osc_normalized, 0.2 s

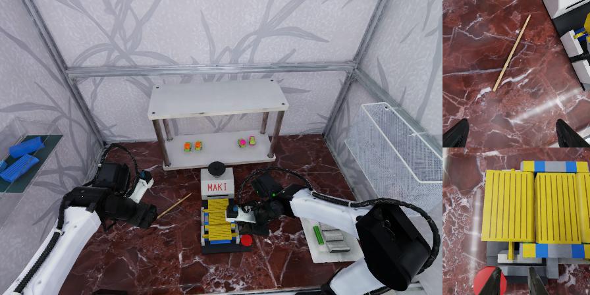R 221 -67 84, 0 57 -82, 100 0 0, 25. L 248 249 178, 38 -19 -91, -42 -91 1, 87. Camera -116 22 828, 70 -4 -72, -6 -100 0

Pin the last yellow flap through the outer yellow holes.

[0.002, -0.002, 0.000, 0.000, 0.000, 0.000, 0.42, -0.002, -0.001, -0.004, 0.000, 0.005, 0.001, -0.97]
